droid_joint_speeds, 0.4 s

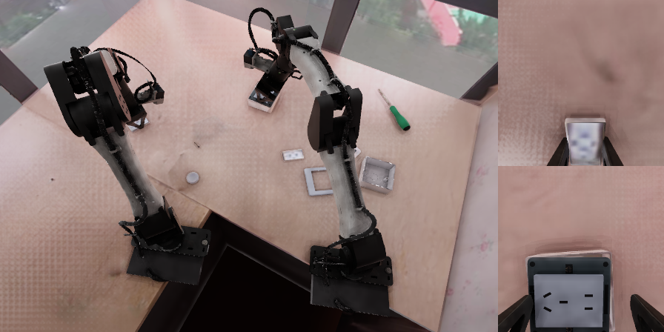R joints 24 156 153 -70 -15 -45, 511 42 52, 15 35 -93, 94 -33 3, 94. L joints 31 124 90 -55 -1 75, 346 441 13, 0 1 -100, -69 -72 0, 31. Camera -114 6 733, 44 7 -90, 15 -99 0

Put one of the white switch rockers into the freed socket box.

[0.00, -0.10, -0.01, -0.05, 0.04, 0.01, 0.00, -0.04, -0.14, 0.08, -0.24, 0.02, -0.06, 0.79]
